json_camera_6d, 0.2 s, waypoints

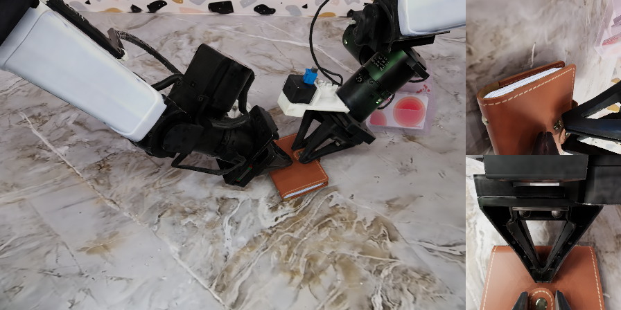R 107 -8 644, -64 67 39, -32 -69 65, 21. L 76 7 645, 74 25 63, 60 -67 -44, 0. Camera 517, -1 -67 -74
{"right": {"position": [0.107, -0.008, 0.644], "rotation": [-0.700, -0.290, -0.652, -0.321, -0.688, 0.651], "gripper": 0.021}, "left": {"position": [0.076, 0.007, 0.645], "rotation": [-0.310, -0.704, 0.638, 0.600, -0.666, -0.443], "gripper": 0.000}}

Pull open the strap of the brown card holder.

{"right": {"position": [0.104, -0.010, 0.642], "rotation": [-0.683, -0.299, -0.666, -0.322, -0.696, 0.642], "gripper": 0.015}, "left": {"position": [0.069, 0.019, 0.653], "rotation": [-0.319, -0.689, 0.650, 0.628, -0.668, -0.400], "gripper": 0.000}}
